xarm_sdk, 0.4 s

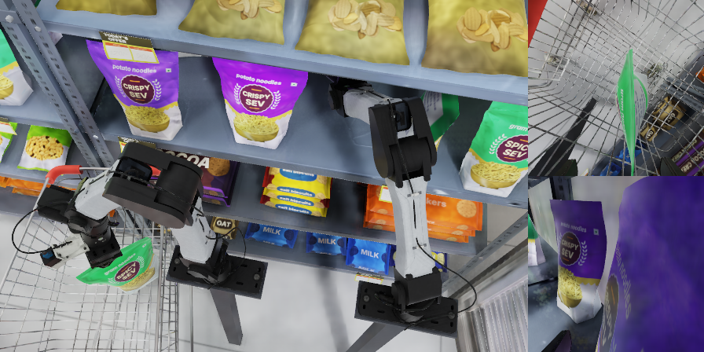R 547 153 194, 59 81 2, 81 -59 1, 62. L -7 476 -3, -14 16 -98, 74 67 0, 60. Camera -294 43 1095, 45 9 -89, 20 -98 0
right.set_servo_cartesian([546.9, 153.4, 193.8, 18.9, -88.9, -144.7])
right.set_gripper_position(568)
left.set_servo_cartesian([-6.6, 476.1, -3.5, 179.8, -12.2, 132.2])
left.set_gripper_position(553)

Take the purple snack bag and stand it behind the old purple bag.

right.set_servo_cartesian([532.7, 124.4, 191.3, 7.0, -89.4, -132.5])
right.set_gripper_position(630)
left.set_servo_cartesian([6.4, 477.6, -52.9, 178.6, -12.6, 136.2])
left.set_gripper_position(455)
